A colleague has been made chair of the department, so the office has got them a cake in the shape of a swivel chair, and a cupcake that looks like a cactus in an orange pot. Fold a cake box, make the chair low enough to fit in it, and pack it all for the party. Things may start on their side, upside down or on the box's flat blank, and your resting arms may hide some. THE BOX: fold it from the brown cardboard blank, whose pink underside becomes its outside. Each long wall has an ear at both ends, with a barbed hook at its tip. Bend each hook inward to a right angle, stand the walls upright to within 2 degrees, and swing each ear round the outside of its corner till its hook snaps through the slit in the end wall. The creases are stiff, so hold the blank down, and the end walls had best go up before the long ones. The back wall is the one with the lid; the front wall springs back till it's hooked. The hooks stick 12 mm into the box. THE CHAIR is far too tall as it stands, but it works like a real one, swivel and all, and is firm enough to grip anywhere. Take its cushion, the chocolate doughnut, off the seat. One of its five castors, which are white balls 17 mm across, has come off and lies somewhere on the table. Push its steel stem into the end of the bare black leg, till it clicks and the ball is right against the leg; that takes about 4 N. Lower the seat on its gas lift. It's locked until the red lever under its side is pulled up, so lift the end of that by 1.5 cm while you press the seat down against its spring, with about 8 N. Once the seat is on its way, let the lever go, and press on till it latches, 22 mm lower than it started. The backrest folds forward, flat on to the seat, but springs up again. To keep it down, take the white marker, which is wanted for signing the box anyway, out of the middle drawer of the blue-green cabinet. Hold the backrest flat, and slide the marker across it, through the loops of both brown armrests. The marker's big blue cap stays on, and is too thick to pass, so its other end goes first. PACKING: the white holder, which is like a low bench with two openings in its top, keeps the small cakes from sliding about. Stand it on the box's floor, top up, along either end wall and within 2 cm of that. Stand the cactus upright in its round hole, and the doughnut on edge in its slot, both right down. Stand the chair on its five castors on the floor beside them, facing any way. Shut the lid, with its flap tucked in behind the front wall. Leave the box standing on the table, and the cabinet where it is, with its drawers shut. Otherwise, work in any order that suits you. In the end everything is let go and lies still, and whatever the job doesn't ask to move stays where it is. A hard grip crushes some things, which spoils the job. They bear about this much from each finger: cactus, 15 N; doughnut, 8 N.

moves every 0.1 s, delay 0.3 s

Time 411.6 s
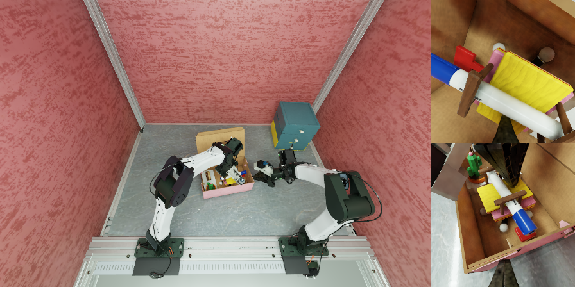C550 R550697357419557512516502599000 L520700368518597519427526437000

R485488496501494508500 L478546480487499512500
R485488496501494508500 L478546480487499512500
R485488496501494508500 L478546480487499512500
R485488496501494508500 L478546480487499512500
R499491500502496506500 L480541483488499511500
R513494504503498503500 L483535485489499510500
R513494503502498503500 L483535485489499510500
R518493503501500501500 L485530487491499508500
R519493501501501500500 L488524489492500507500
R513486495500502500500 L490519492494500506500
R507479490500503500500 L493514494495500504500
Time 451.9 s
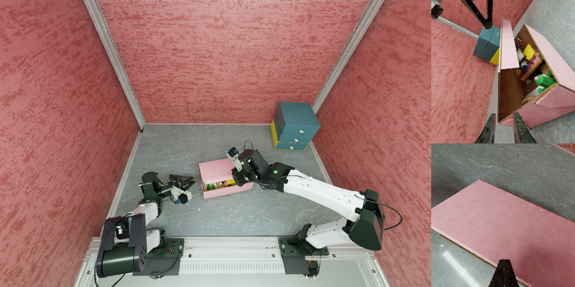C550 R521669351457573553576498565000 L477681348588514545510587453022

R496499502498497501500 L501487499507503500500
R496499500498498501500 L501487499507503500500
R497499497 L501486500507503499500
R497499494498497501500 L501486500507503499500
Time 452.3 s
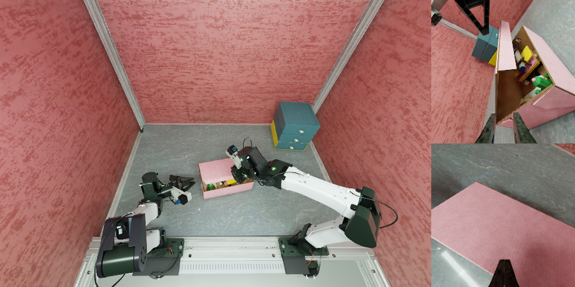C550 R521669355457574552576498565000 L477682347589514544510587451022

R497498494499497501500 L501485500507503499500
R498498494 L501485500507503499500
R498499494 L501486501507502499500
R499499494 L501486501507502499500
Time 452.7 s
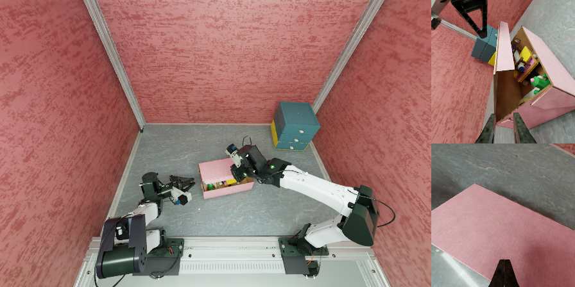C550 R520669356457574552576498565000 L478682347589515544510587451022

R499499493 L501486501507502499500
R499500493 L501486501507502499500
R499500493 L501486501507502499500
R499500493 L501488500506502499500
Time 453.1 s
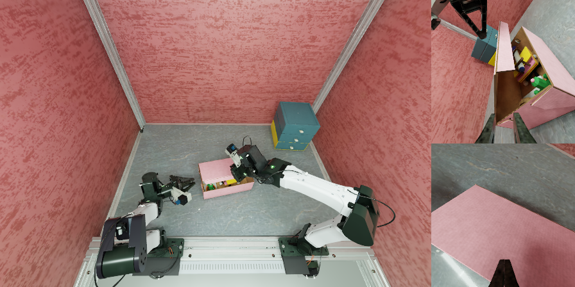C550 R520669356457573553576498565000 L478682347589514543510587451022

R499500493 L501489500506502500500
R499500493 L501489500505502500500
R500500493 L501490500505502500500
R500500494 L501489500505502500500
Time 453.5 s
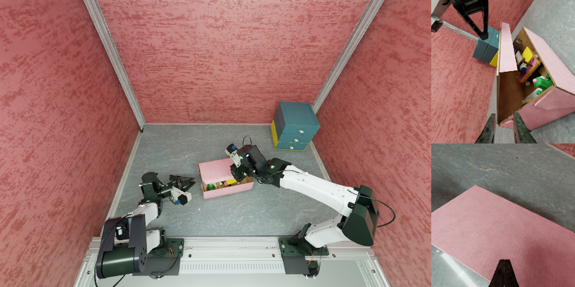C550 R520669356456573553576498565000 L478681347589514544510588453022

R500500494 L501489500506502500500
R500500494 L501489500506502500500
R500500494 L501489501506502500500
R500500494 L501489501506502500500
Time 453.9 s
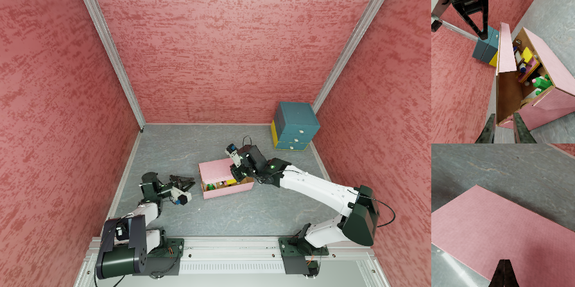C550 R520669356456573552575498566000 L478681347589514543510587452022

R500500494 L501489501506502500500
R501500495 L501489501506502500500
R502500496 L501489501506502500500
R502500497 L501489501506502500500
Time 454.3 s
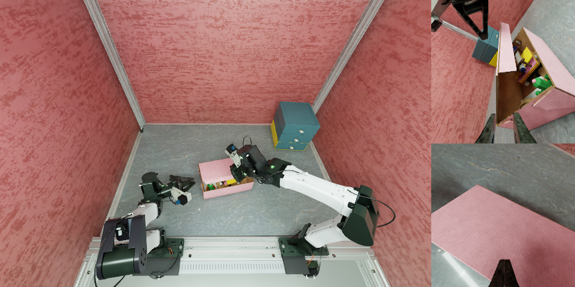C550 R520669356456573552575499566000 L478681347589514543510587452022

R502500497 L500490501505501500500
R503500497 L500492502504501500500
R503500497 L500494502503500500500
R503500497 L499495503
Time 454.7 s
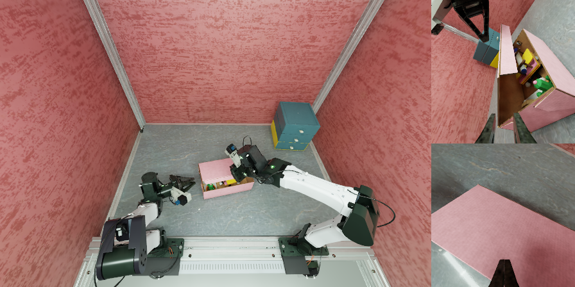C550 R519669356455573551575499566000 L478680346590513543509588454022

R503500497 L499495503
R503500497 L499496502
R502500497 L499496502
R502500498 L499496502
